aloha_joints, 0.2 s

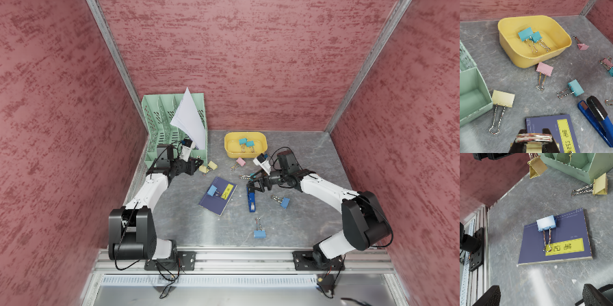R joints 24 90 53 -9 -53 -4, 289 -32 152, 7 89 -45, 79 -33 -51, 73. L joints 2 81 53 -12 43 6, 377 200 178, 57 -66 -49, -55 -75 36, 15. Camera -118 71 886, 61 -1 -79, 0 -100 1
[0.032, 1.420, 0.918, -0.215, 0.744, 0.112, 0.16, 0.414, 1.563, 0.927, -0.162, -0.919, -0.066, 0.79]

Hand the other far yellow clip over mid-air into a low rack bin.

[0.023, 1.432, 0.926, -0.106, 0.445, 0.034, 0.00, 0.382, 1.439, 0.940, -0.492, -0.713, -0.222, 0.79]
